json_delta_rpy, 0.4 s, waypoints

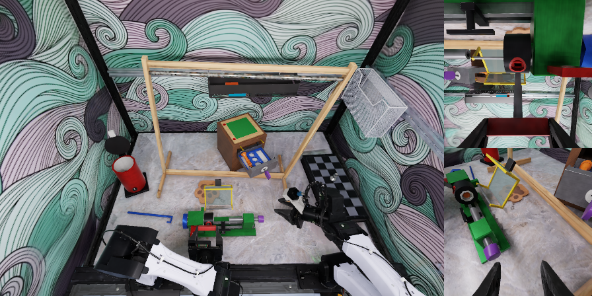R 213 -151 149, 46 78 -43, 86 -51 1, 40. L 120 118 160, 95 0 -30, 0 100 0, 61. Camera -128 68 888, 65 0 -76, -1 -100 0

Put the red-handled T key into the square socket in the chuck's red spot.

{"right": {"position": {"x": -0.2, "y": -0.2, "z": -0.2}, "rotation": {"roll": 0.1, "pitch": 0.0, "yaw": -0.1}}, "left": {"position": {"x": -0.4, "y": 1.4, "z": -3.9}, "rotation": {"roll": -0.1, "pitch": 0.8, "yaw": 0.6}, "grip": 0.54}}
